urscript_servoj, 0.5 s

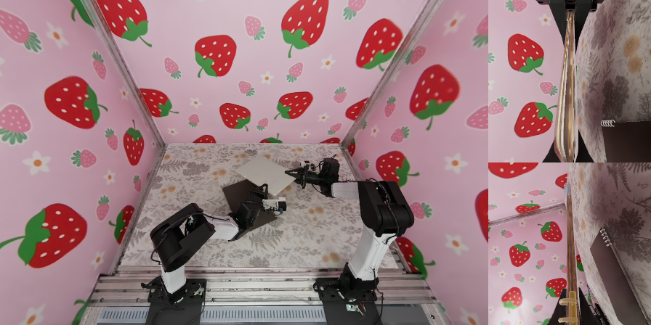R joints 1 114 58 31 -65 79, 442 -147 120, 37 91 -18, -27 -8 -96, 8. L joints -51 107 44 51 -23 74, 356 -31 134, 87 -45 -19, -25 -8 -96, 9. Camera -51 64 799, 64 0 -77, -1 -100 0
servoj([0.0196, 1.9960, 1.0042, 0.5447, -1.1374, 1.3734]) # right
rq_move(232) # right
servoj([-0.8857, 1.8650, 0.7747, 0.8838, -0.4045, 1.2996]) # left
rq_move(232) # left

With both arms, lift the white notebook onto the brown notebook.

servoj([0.1832, 2.0387, 1.1040, 0.5212, -1.3491, 1.2830]) # right
rq_move(255) # right
servoj([-1.1509, 1.7346, 0.6192, 0.8840, -1.0226, 1.3004]) # left
rq_move(247) # left
